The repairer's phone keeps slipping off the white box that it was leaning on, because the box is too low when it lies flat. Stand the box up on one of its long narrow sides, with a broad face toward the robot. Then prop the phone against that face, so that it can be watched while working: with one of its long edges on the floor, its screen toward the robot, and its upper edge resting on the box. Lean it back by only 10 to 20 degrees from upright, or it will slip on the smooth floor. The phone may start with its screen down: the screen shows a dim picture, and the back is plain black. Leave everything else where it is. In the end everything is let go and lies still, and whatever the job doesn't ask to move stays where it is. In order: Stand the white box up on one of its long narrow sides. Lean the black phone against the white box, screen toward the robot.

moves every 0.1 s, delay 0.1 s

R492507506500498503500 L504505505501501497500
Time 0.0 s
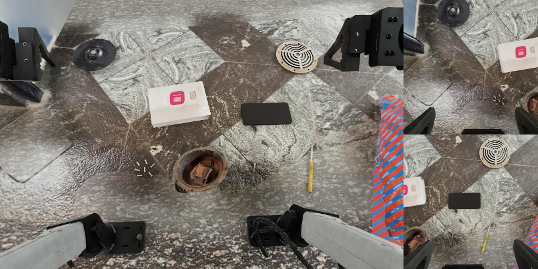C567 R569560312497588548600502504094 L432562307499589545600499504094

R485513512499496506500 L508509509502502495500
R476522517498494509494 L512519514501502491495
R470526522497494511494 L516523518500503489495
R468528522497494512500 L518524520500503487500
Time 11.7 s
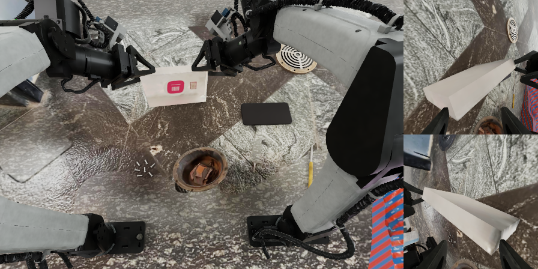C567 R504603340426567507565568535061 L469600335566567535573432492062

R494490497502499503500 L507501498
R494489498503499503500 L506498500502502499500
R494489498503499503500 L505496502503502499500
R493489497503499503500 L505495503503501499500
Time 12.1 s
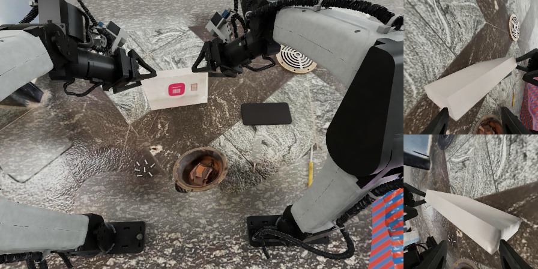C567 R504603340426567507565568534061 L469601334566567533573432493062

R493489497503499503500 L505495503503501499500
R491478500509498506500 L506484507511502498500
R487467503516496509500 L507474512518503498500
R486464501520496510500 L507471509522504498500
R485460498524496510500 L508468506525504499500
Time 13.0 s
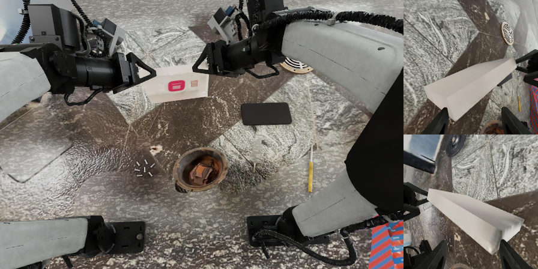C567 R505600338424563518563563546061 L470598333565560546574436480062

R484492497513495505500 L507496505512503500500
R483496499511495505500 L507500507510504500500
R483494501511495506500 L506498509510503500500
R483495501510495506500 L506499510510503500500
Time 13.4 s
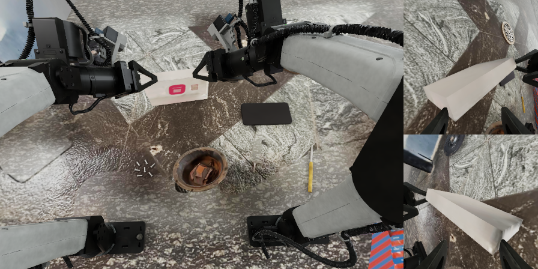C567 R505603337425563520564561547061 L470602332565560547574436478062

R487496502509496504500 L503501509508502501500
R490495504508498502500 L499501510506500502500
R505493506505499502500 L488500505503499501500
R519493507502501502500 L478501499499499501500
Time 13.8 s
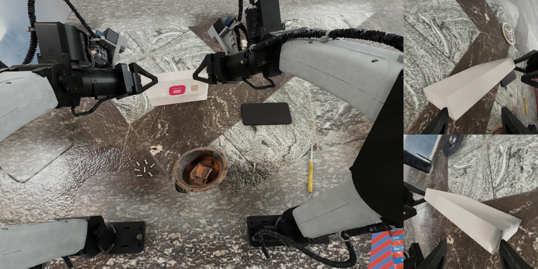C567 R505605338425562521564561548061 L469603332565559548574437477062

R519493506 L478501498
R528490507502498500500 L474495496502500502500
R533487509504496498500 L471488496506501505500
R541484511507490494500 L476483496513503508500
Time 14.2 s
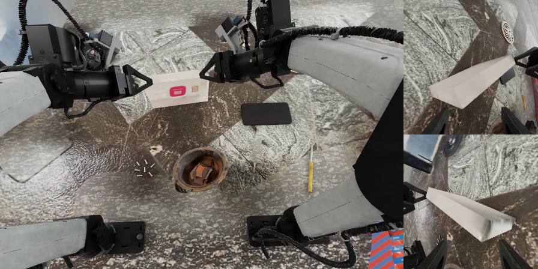C567 R512602339424561521562562548061 L465603330567558547573436477062

R545487508508485490500 L483479496518505512500
R535495501506485490500 L491479497517505511500
R534503490506481488533 L492483496518506512500
R537509483505479486533 L492489494519506513500
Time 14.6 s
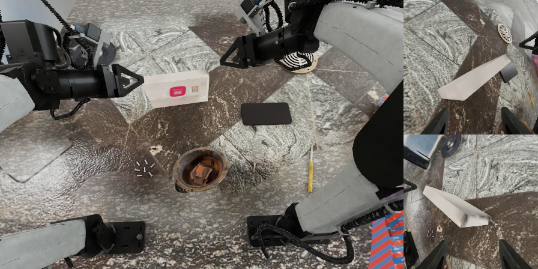C567 R524597343426566517559551562084 L463596328566555552575447461062

R543514481507477484518 L492489493522507515500
R547518479508476482500 L492484494525508516500
R545523474507475481500 L492480497527508517500
R544526473507474480500 L492481498527508517500
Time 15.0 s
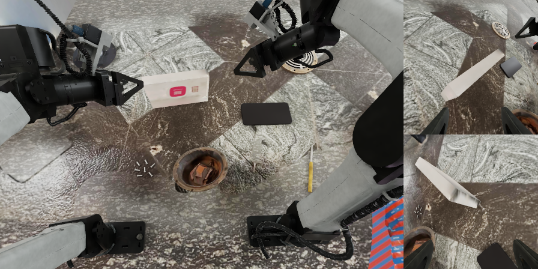C567 R535600340432573509552539576093 L464593325566551555575462446062

R533521478505480484500 L491488500521504513500
R534522478505480484500 L492488500521504513500
R536525477505479483500 L492488500522505514500
R540531474505477482500 L494485500525506515500
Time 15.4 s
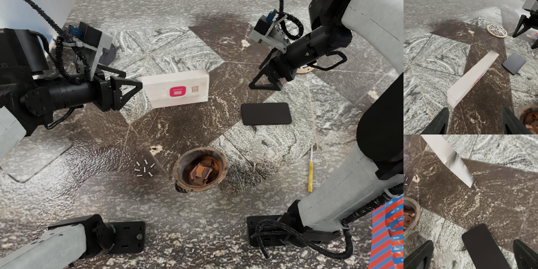C567 R544604337441580505541525588093 L464589323566547559573481434062

R541537471505476481500 L495483500527507516500
R538540472505476481500 L498484501528507516500
R536540476506475480500 L500485502528507517500
R532540487510476480500 L502486504528506517500
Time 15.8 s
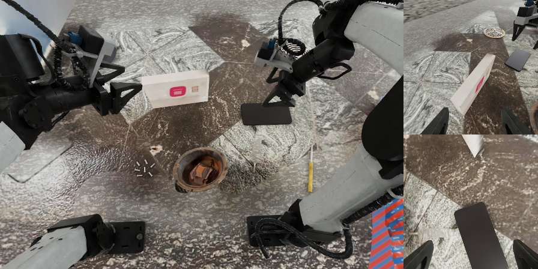C567 R553615329452588496524517596093 L466585322567540563567505426062

R530541496513477479500 L505486505529507517500
R526540502514479480500 L507488506529507516500
R523538507514481480500 L508488507529506516500
R520531508512484483500 L510489509529506516500
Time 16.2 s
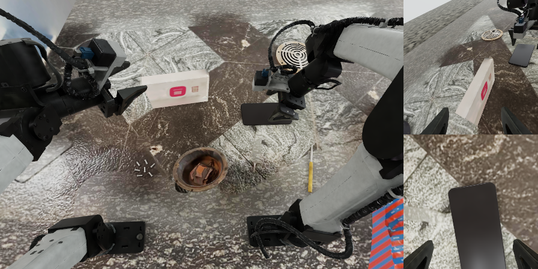C567 R559629328467594498504504600093 L471584321570533563554533423062

R516525506509487485500 L512488511530505517500
R513519503506490488500 L512490514531504517500
R512516500504493491500 L512494517531502517500
R508509495501496495500 L511497520531500517500
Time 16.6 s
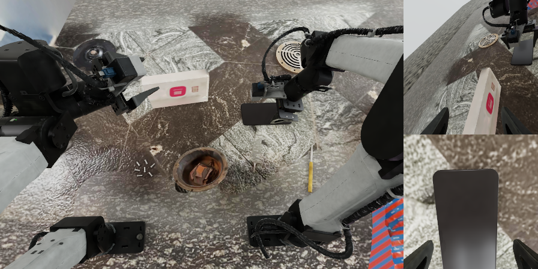C567 R560632330473596503496496600093 L479581321575525561540556427062

R504503492499498498500 L511499522530499517500
R504501491 L510498521530499516500
R504502491498500498500 L510496521530499515500
R503502492498500498500 L510494520530499515500
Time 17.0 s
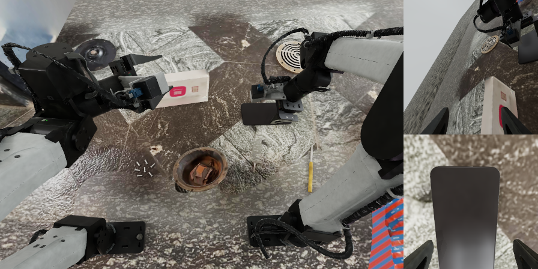C567 R560633330474596503495495600093 L487582323578519559525577441062

R503501491498500498500 L511493520530500515500
R503502491497500498500 L512492519530500515500
R504502492498500498500 L512491520530500514500
R504501492498500498500 L513488521531500514500
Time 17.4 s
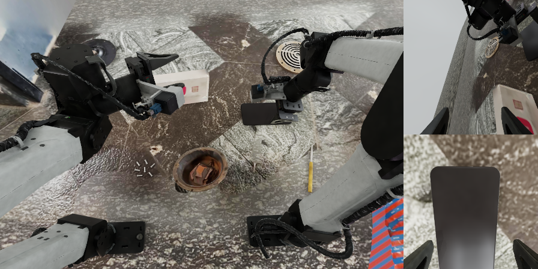C567 R560633330474596503495495600093 L494583324582516555510591459062

R504502492498500498500 L514484522531501513500
R504501492498500498500 L515481522532502513500
R504501491498500498500 L515480521532502512500
R503502491498500498500 L509484519525500509500
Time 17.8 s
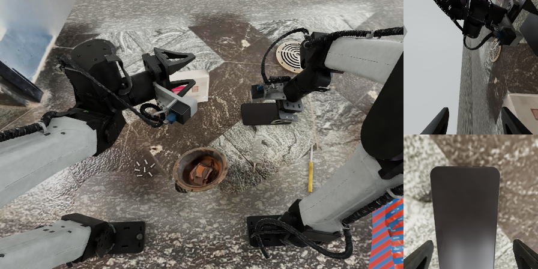C567 R560633330474596503495495600093 L502582326586512550496598483062

R503502491497500498500 L508487516522500507500
R503502491497500498500 L507488515519500506500
R504501492498500498500 L507488514518500505500
R504502492498500498500 L506488514516500505500
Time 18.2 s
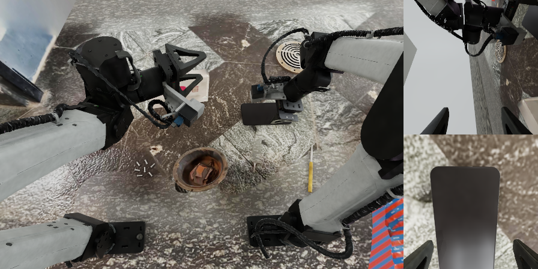C567 R560633330474596503495495600093 L506581326588511545489599499062

R504502491498500498500 L505489514515499504500
R504502491498500498500 L503490515513499504500
R503502491497500498500 L501492514511498503500
R503502492498500498500 L500493514509497503500
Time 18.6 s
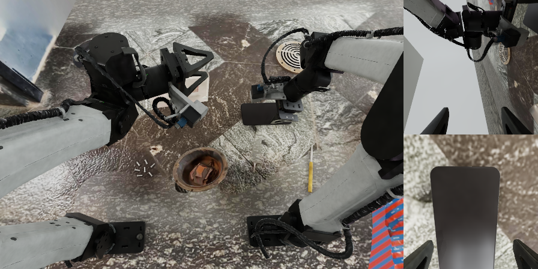C567 R560633330474596503495495600093 L509580326590509542486599509062

R504501492498500498500 L496494515506494502500
R504502491498500498500 L493495517504492501500
R504502491498500498500 L492495517502492501500
R503501492498500498500 L492495517502492500500
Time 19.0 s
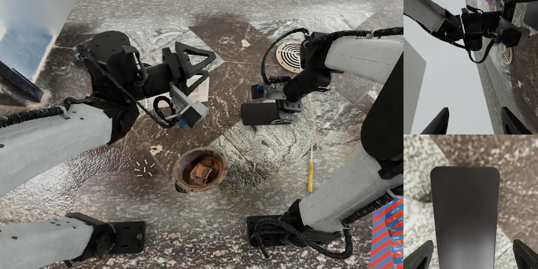C567 R560633330474596503495495600093 L509580326591509541485598512062

R503502492498500498500 L492496517502492500500
R504502491498500498500 L492495517502492500500
R504501492498500498500 L492496517502492500500
R504502491498500498500 L492495517502492500500
R503502491497500498500 L492496517502492500500
R503502491498500498500 L492496517502492500500
R504501492498500498500 L492495517502492500500
R504501492498500498500 L492496517502492500500
R504502491498500498500 L492495517502492500500
R503502491498500498500 L492495517502492500500
R503501492498500498500 L492496517502492500500
R506501488498500498500 L492496517502492500500
R510501485 L492495517502492500500
R510506483496500498500 L492496517502492500500
R509510484495500499500 L492496517502492500500
R508509488495500499500 L492495517502492500500
R506511490495500499500 L492495517502492500500
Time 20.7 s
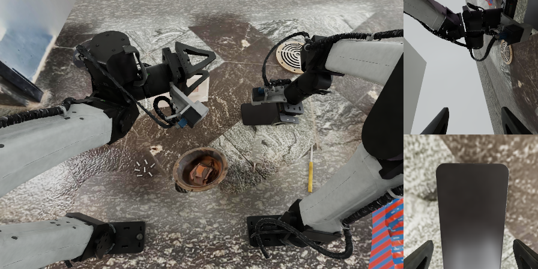C567 R561634328473596501494497600093 L509580326591509541485598512062

R505513491494500499500 L492496517502492500500
R505513492494500499500 L492496517502492500500
R506512493495500499500 L492495517502492500500
R506511495495500498500 L492495517502492500500
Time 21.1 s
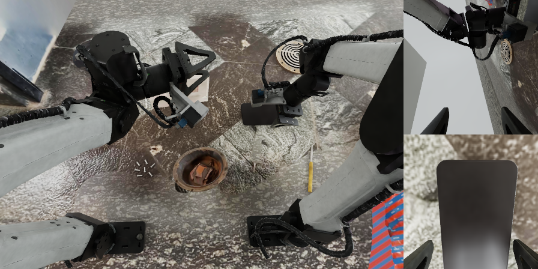C567 R561637327473596498494500600093 L509580326591509541485598512062

R506510496496500498500 L492495517502492500500
R506510496496500499500 L492496517502492500500
R506509495496500498467 L492495517502492500500
R506509495496500498467 L492496516502492500500
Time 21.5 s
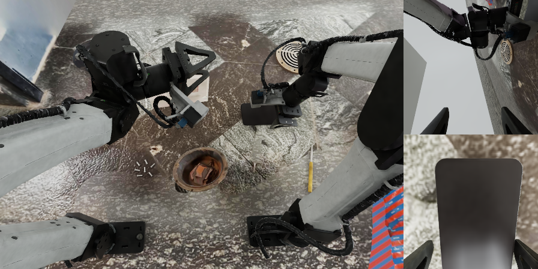C567 R561638328472596497494501600080 L509580326591509541485598512062

R506509493496500498482 L493496516502493500500
R506509494496500498482 L493496515502493500500
R506509494496500498482 L493496515502493500500
R504497493496500499490 L493496515502493500500
R502486492497501501490 L493496515502493500500
R500472492498502502490 L493496515502493500500
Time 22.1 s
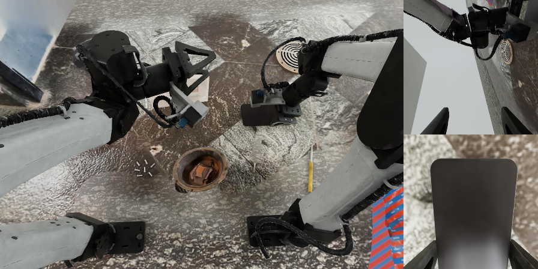C567 R561637327472596496494502600080 L509579327590509542485598513062

R499460492499503504490 L495497513501494500500
R498441494501504504490 L495498509501495500500
R498426494503505504490 L496499506501497500500
R488418494503505505490 L497499504
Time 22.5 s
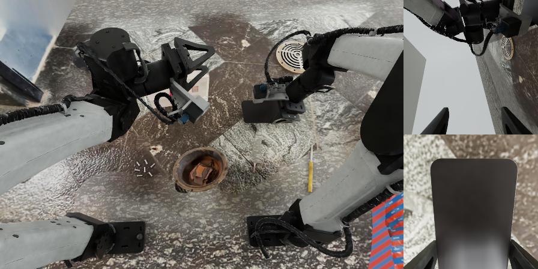C567 R560627328469595499495499600080 L509579328589509545484598513062

R477418491502506506490 L497499503
R468423488501507508490 L497499503
R461426487501507509490 L497499503
R458429488502508509490 L497499503
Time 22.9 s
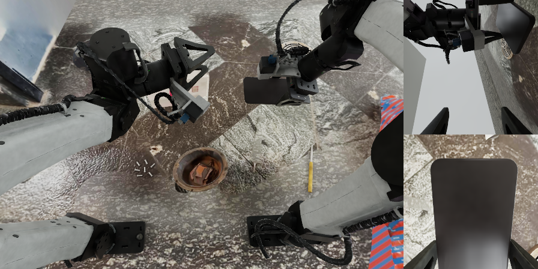C567 R553604330464593507498492600080 L509579329589509545484598512062

R458429491503510509490 L497499503
R458436492503510508490 L498499502
R458442493502510508490
R463460496500509505490
